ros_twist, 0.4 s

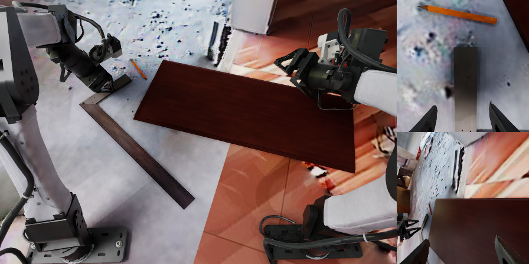R 383 -237 137, 72 46 -52, -6 -70 -71, 77. L 439 264 39, 27 -24 -93, -71 -70 -2, 61. Camera -106 2 617, 54 -2 -84, -2 -100 1

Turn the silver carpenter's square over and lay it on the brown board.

right_twist: {linear: {x: 0.000, y: 0.000, z: 0.000}, angular: {x: 0.00, y: 0.00, z: 0.00}}
right_gripper: {position: 0.076}
left_twist: {linear: {x: 0.004, y: -0.002, z: -0.012}, angular: {x: 0.00, y: -0.01, z: 0.00}}
left_gripper: {position: 0.062}
